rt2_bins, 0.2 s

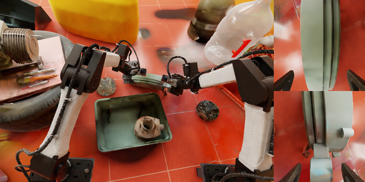R 454 -150 117, 40 35 -85, 91 -24 33, 71. L 504 59 123, 17 -59 -79, -93 16 -32, 93. Camera 33 80 797, 48 -4 -88, 4 -100 6

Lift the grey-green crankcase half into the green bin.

0 128 128 128 128 128 128 59 131 128 122 127 128 128 0
